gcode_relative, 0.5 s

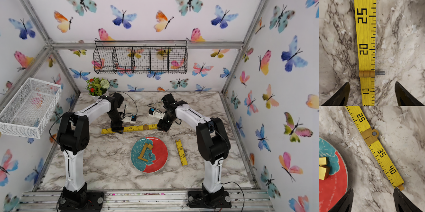R 378 -81 90, 16 37 -92, 91 -42 -1, 61. L 391 170 51, -1 -10 -99, -100 -10 2, 73. Camera -121 -63 884, 63 -1 -77, -1 -100 0

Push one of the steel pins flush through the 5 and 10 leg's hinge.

T1 G91 G1 X0.0 Y0.0 Z0.0 A0.0 B0.0 C0.0 S62.1
T2 G91 G1 X0.0 Y-1.0 Z-16.6 A0.1 B0.1 C-0.1 S73.1
